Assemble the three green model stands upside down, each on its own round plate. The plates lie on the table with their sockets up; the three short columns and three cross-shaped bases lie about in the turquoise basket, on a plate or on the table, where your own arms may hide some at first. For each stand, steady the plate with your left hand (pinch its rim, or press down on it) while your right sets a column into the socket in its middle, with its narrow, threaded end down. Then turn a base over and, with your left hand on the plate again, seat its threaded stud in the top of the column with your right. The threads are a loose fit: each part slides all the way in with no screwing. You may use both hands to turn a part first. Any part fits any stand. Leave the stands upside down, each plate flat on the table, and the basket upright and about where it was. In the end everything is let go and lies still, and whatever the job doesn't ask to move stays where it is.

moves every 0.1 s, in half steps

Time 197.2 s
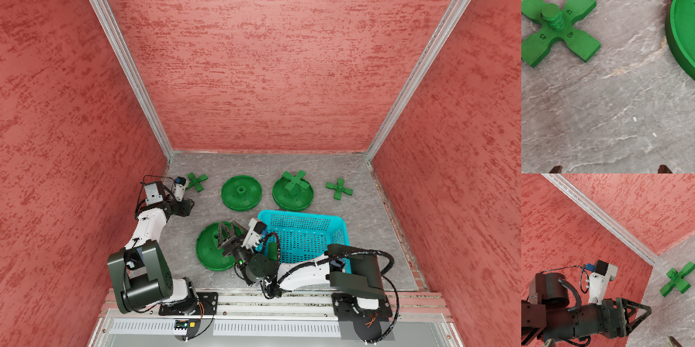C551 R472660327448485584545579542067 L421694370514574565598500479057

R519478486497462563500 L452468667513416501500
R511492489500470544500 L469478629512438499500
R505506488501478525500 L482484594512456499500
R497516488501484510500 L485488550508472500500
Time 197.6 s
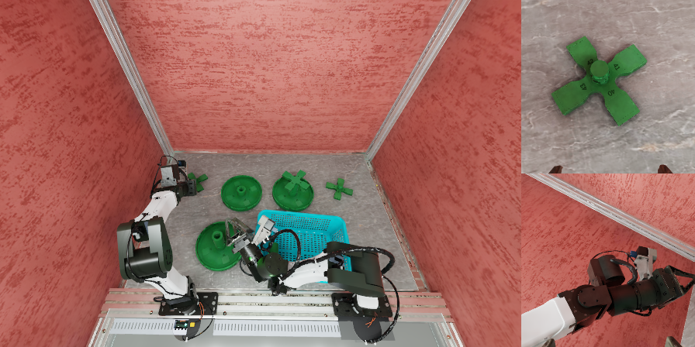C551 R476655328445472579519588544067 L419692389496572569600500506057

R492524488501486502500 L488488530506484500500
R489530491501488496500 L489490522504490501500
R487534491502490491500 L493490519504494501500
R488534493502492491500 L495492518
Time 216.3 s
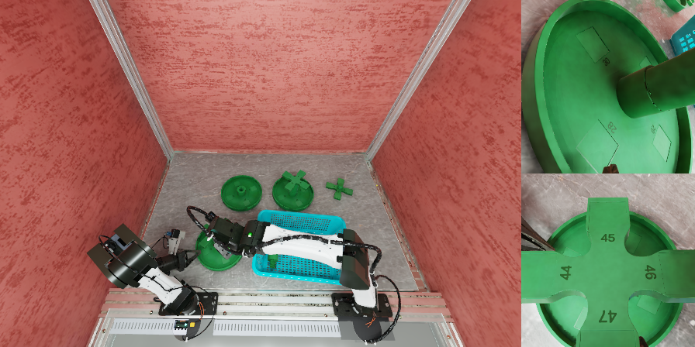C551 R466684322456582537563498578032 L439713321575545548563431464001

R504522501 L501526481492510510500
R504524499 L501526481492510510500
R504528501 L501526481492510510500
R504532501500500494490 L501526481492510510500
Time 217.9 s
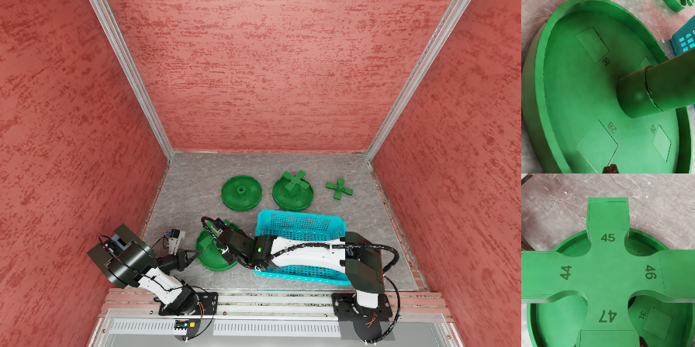C551 R466690323444569546565501576032 L439713321575545548563431464001

R498530499516496514490 L501526481492510510500
R498526499514498515490 L503526481492510510500
R496520499514498513490 L501526481492510510500
R496518499511498509490 L501526481492510510500
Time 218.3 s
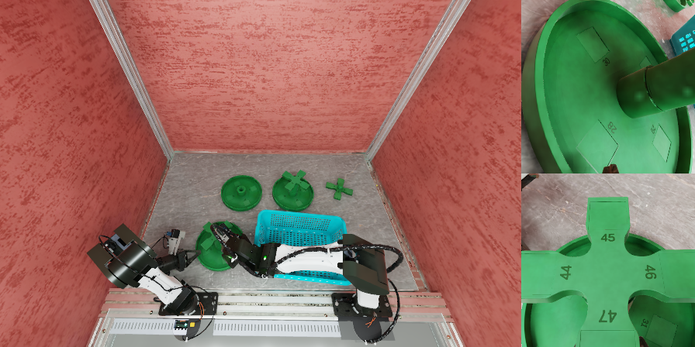C551 R466694322439560551564501577032 L439713321575545548563431464001

R496514499507498504490 L501526481492510510500
R496512499 L501526481492510510500
R498512501 L501526481492510510500
R498512501 L501526481492510510500
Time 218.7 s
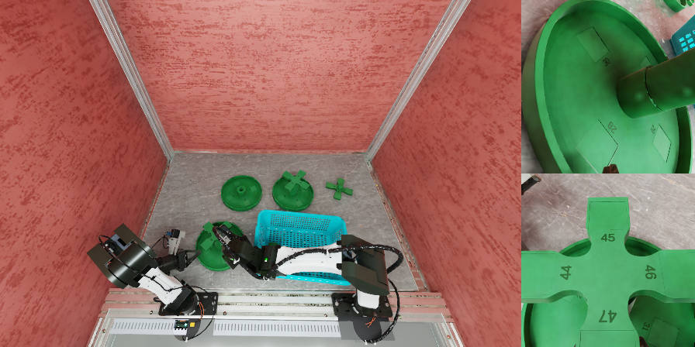C551 R466694322437557552564501577032 L439713321575545548563431464001

R498512501 L501526481492510510500
R498512501 L501526481492510510500
R498510501 L501526481492510510500
R498510501 L501526481492510510500
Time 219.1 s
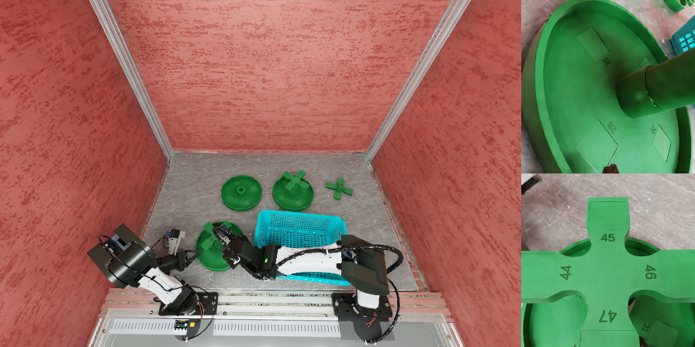C551 R466694322437557552564500577032 L439713321575545548563431464001

R498510501 L501526481492510510500
R498510501 L501526481492510510500
R498510501 L501526481492510510500
R500510500 L501526481492510510500
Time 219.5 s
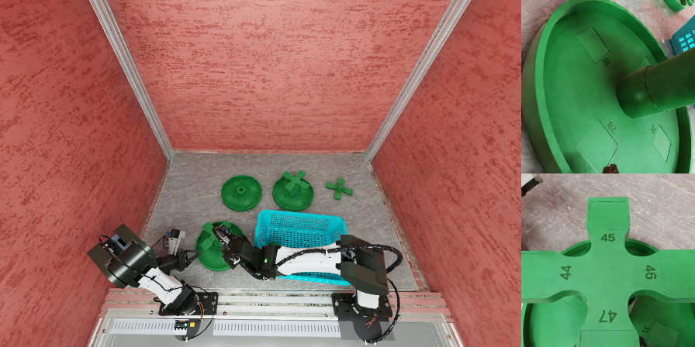C551 R466694322436556553564500577032 L439713321575545548563431464001

R500510500 L501526481492510510500
R501508498 L501526481492510510500
R501508498 L501526481492510510500
R501508498 L501526481492510510500
R501508498 L501526481492510510500
R501508498 L501526481492510510500
R501508498 L501526481492510510500
R501508498 L501526481492510510500
R501508498 L501526481492510510500
R501508498 L501526481492510510500
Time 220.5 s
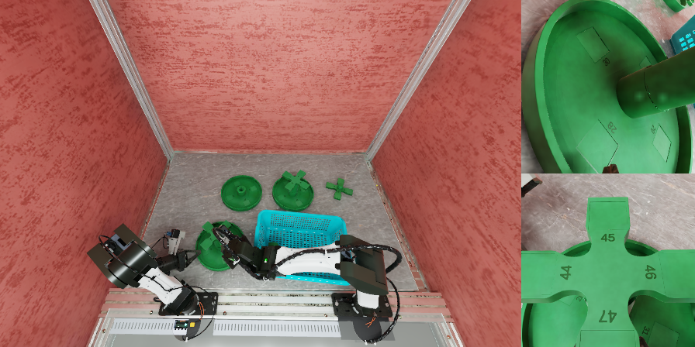C551 R466694323436556553564500577032 L439713321575545548563431464001

R501508498 L501526481492510510500
R502508499 L501526481492510510500
R504506499499498496529 L501526481492510510500
R502506499499498496529 L501526481492510510500
R502506499499500498526 L501526481492510510500
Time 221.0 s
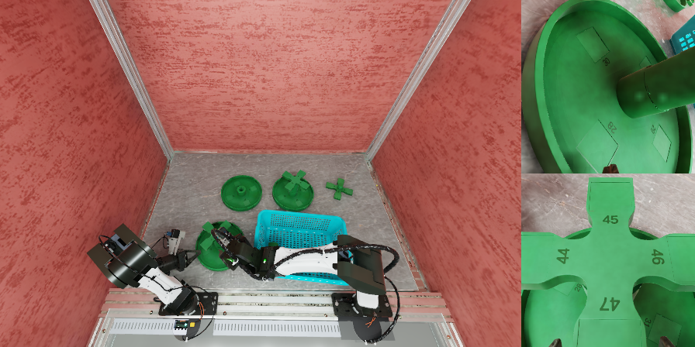C551 R467698322439560551563498578059 L439713321575545548563431464001

R497484503 L501526481492510510500
R493466506503502512500 L501526481492510510500
R493464506503502512500 L501526481492510510500
R493458506504502514500 L503512489495506504500
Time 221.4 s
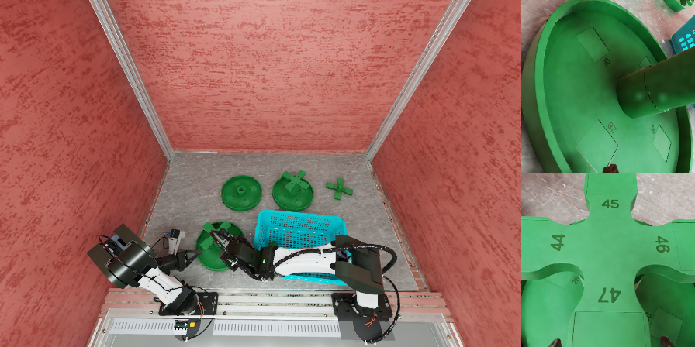C551 R467700322439561551563498578060 L439713321575545548563431464001

R493454504504504514500 L504496499499500496500
R501450502503504510500 L501492498
R508450498502504508500 L500490494498502499500
R516444491501504504500 L500480492
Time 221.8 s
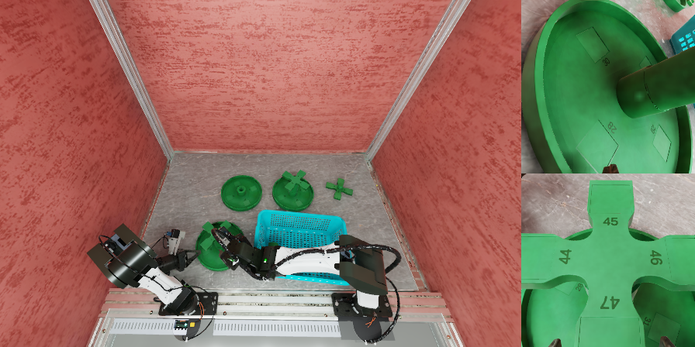C551 R467696321438559551563499578060 L439713321575545548563432464001

R523440487 L501470489495502497500
R529424484495494505500 L500444484485500490500
R528408482488486509500 L504422476474496480500
R545408513480480516500 L499390498465496495500
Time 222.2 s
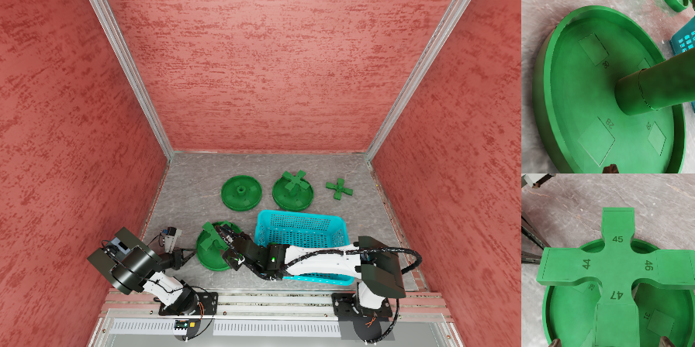C551 R469684318433557547560504580060 L436707321573549547566433467001

R562418543474476520500 L499366519457500510500
R577438576471476523500 L517340533463500523500
R581460575470472521500 L540330526465492522500
R575470560468468521500 L567342496463480516500
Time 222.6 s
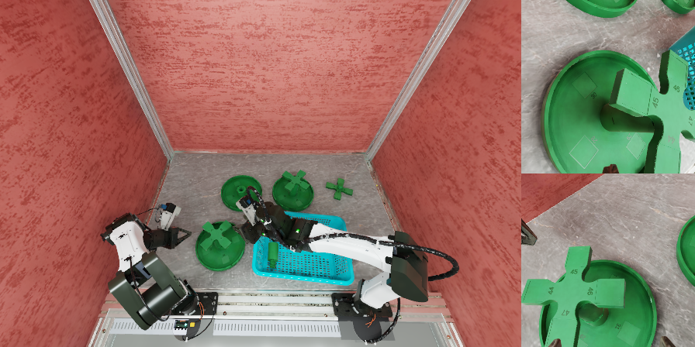C551 R482672335424553538555522581060 L436683329562566542578448465001

R570468551469464523500 L578352474463474516500
R572460551472464526500 L579372455461468517540
R574454550473464530500 L574386446462466519540
R573444553475464532500 L563412451463464523540
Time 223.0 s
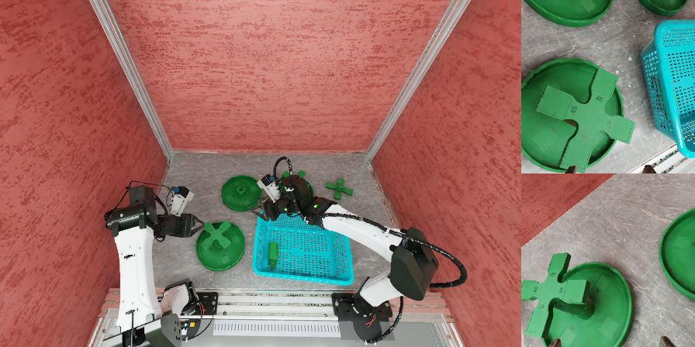C551 R496668350415547524545540580060 L451659325551577538586458471044

R569436556478464535500 L549428460464462528522
R562446560482470532500 L543450482472458533512
R560470558483474528500 L538460504480456539500
R549486543484478519500 L555476526490454540500
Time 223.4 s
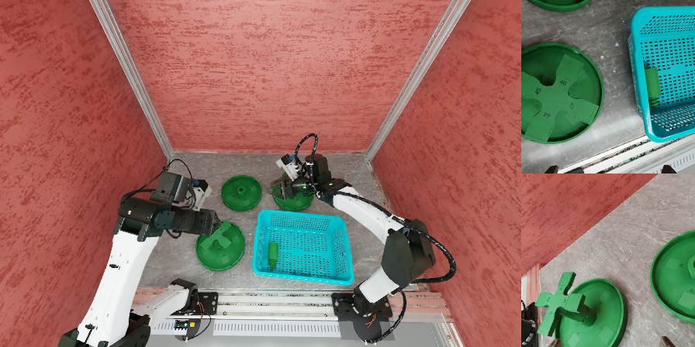C551 R507660363408536516534550580060 L463649321540586532591467475061

R538488533488484516500 L572484543502454539500
R522488513492486510500 L606494531515460531500
R511492501496490507500 L630498520523464525500
R503496495497490505500 L643512500527470513500
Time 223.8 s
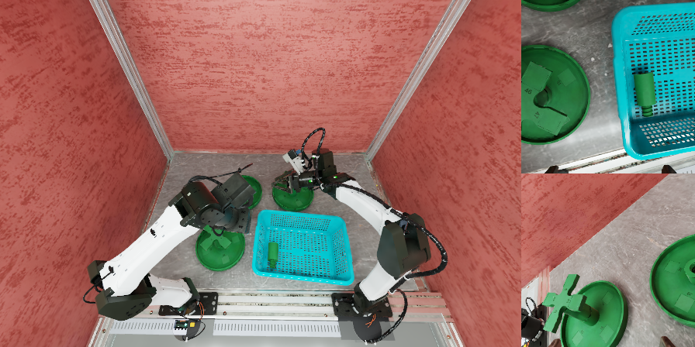C551 R512658368406531511528555579060 L484650322521593531597485479061

R501500498497492503500 L647530493524472506500
R502502499497494503500 L630570481514476506500
L618594476504480507500
R502502501 L586624481495478512500
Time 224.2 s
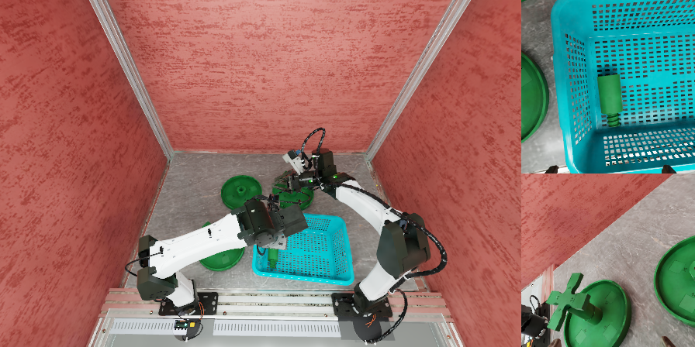C551 R512658367405530509525555579060 L509661316513592536598493481061

R503502503 L562650483490478517500
L533654483487480522500
L517648479486484525500
L505610480489488520500
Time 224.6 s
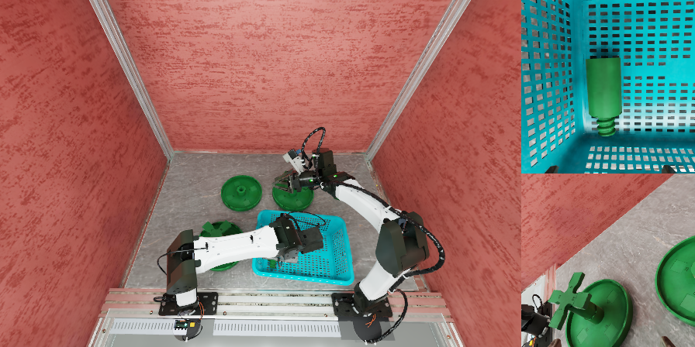C551 R512658367405529508524556579060 L516686313498596529599506488061

L495578483494490514500
L493538489498494509500
L492516492500496506500
L493508496500496506500
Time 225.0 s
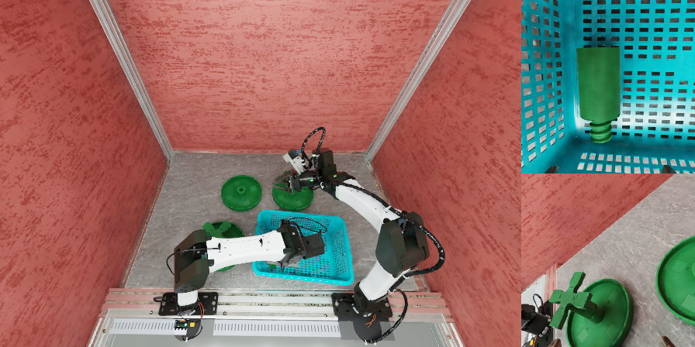C551 R512658367405529508524557579060 L517695311494596526599509491061

L489508497500496506500
L489508497500498506500
L489506497500498508500
L487506497500498508500
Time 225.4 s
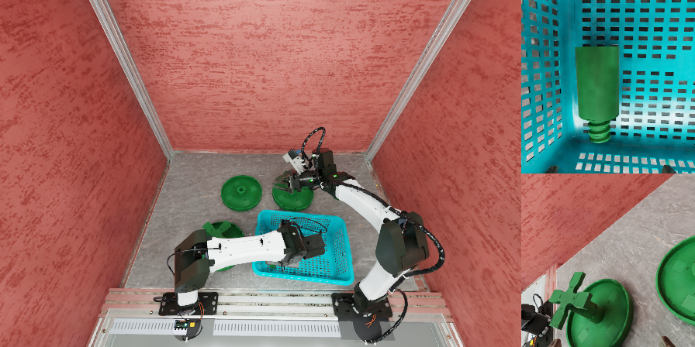C551 R512658367405529508524557579060 L517695311494596526599509492061

L487504497500498508500
L489500499
L492498502
L496498501
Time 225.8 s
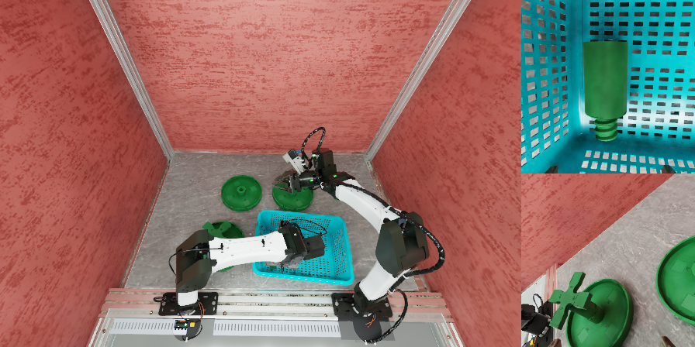C551 R512658367405529508524557579060 L516696310491596525599512492061

hold
hold
L501498504
L503498503
